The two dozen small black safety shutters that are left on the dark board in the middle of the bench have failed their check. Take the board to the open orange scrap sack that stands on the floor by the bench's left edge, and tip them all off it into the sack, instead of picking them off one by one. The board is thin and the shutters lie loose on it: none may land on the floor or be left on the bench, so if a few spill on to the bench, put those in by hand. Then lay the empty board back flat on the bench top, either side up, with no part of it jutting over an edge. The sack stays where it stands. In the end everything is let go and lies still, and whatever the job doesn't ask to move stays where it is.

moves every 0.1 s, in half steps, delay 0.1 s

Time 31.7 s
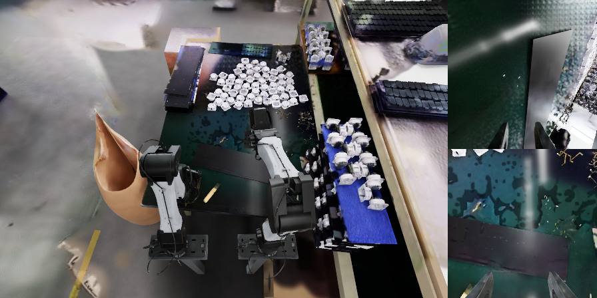C558 R527702387506585553600499491055 L468747371527563573512423562029

L501408487493502496506
L500446477481502497500
L501484481479500498500
L500498485484500496500
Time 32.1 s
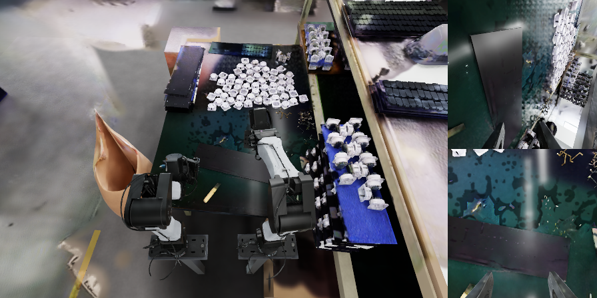C558 R527702387506585553600499491055 L468728373528558576513419557035

L500502492491500496500
L500494500
L500488506
L501484510
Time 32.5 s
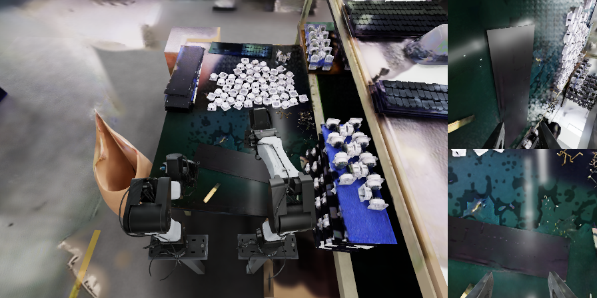C558 R527702387506585553600499491055 L469731370528564572512423563035

L499482511
L499482511
L499484511
L502492506
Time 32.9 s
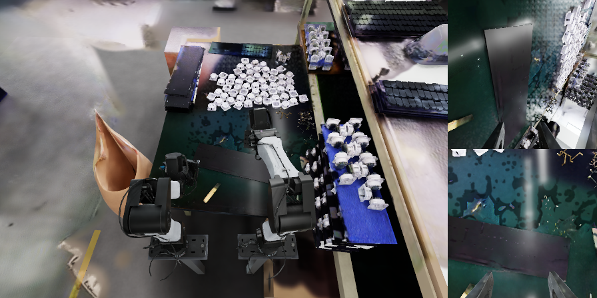C558 R527702387506585553600499491055 L469729371529563572512423562035

L501496502
hold
hold
hold
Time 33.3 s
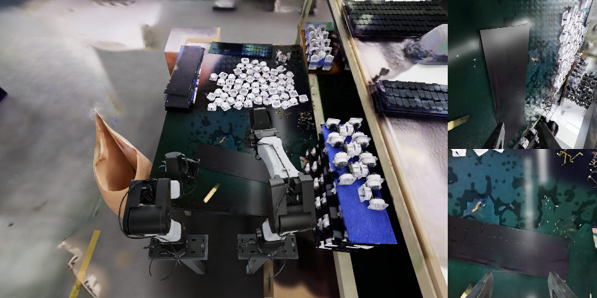C558 R527702387506585553600499491055 L469728372529562573512422562035

hold
hold
hold
hold
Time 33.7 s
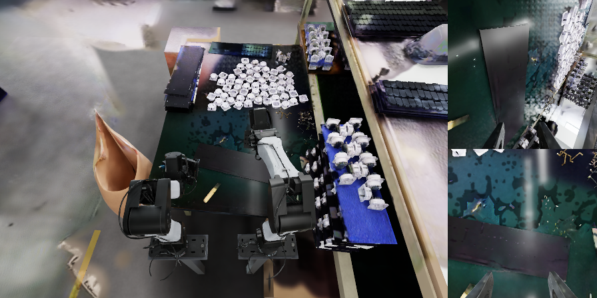C558 R527702387506585553600499491055 L469728372529562573511422562035

hold
hold
hold
hold
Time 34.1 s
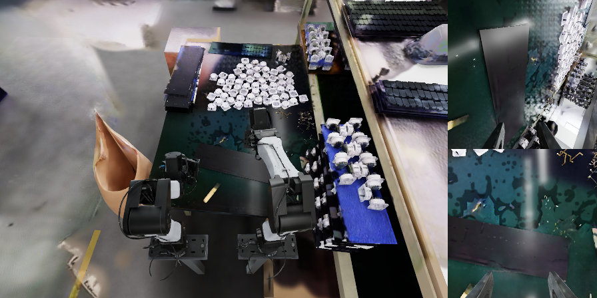C558 R527702387506585553600499491055 L469728372529562573511422562035

hold
hold
hold
hold
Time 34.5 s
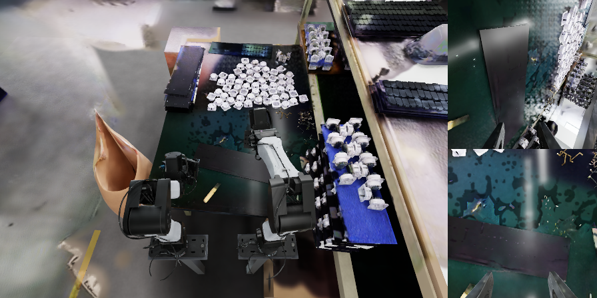C558 R527702387506585553600499491055 L469728372529562573511422562035

done
